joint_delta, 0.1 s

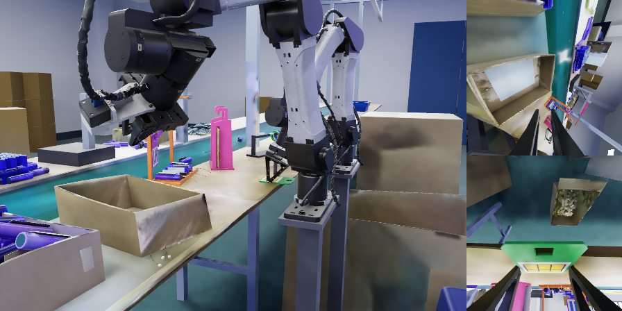R joints 69 91 44 -34 19 -115, 149 11 14, 35 1 -94, -4 100 0, 69. L joints 71 106 92 -74 46 -8, 230 513 179, 68 -22 -70, 69 -12 71, 19. Camera -165 1025 258, 39 -90 -18, -92 -39 0

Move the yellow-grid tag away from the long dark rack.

R504494503494503502515 L500500500500500500501
